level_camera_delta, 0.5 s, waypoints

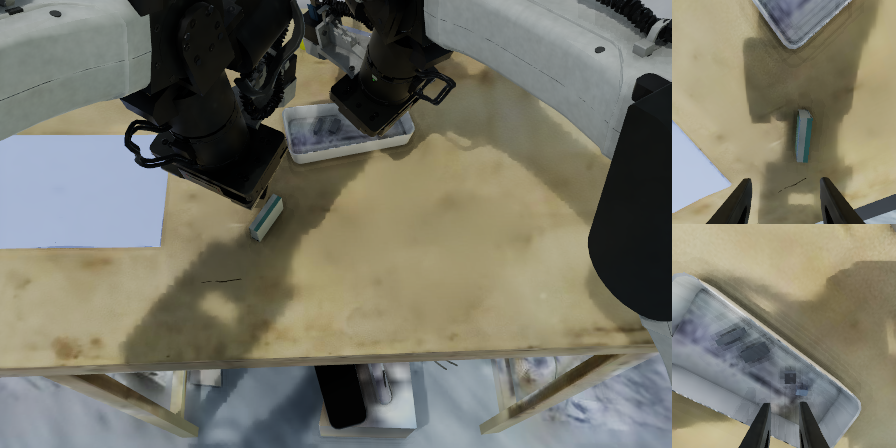R 43 520 404, -12 97 21, 69 -7 72, 20. L -94 475 285, 6 99 9, 89 -1 -46, 48. Camera 555, 1 89 45, 100 -1 0

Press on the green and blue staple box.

R591425392522523518501 L516504508501502500501
